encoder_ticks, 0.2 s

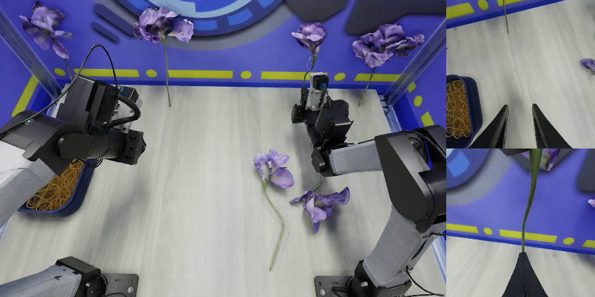R joints 12 112 45 62 6 -2, 503 -219 136, 99 10 -9, 11 -99 5, 2. L joints -20 71 66 -56 -2 -6, 285 210 195, 47 -13 -87, -25 -97 2, 38. Camera -11 5 702, 50 1 -87, 1 -100 0
2187,3326,2560,2755,2120,2022,2,1819,2861,2802,1411,2025,1983,38

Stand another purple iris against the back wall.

2176,3450,2617,2824,2169,2060,0,1801,2809,2840,1383,2001,1972,38
